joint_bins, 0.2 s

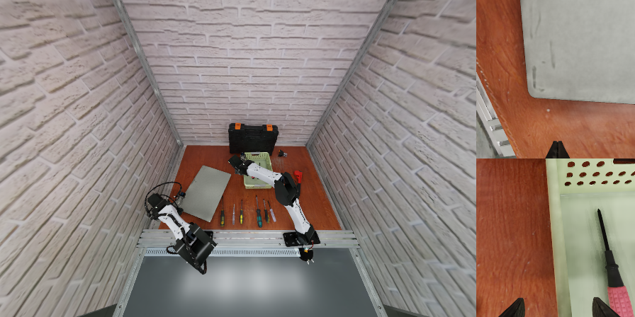R joints 42 132 112 -45 31 40, 435 25 81, 62 -9 -78, -4 -100 8, 49. L joints 53 52 33 -55 7 73, 123 433 66, 26 15 -96, -33 -91 -23, 0. Camera -122 65 892, 62 0 -78, 0 -100 1

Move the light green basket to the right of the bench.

127 130 128 131 127 127 134 128 128 128 128 128 128 0
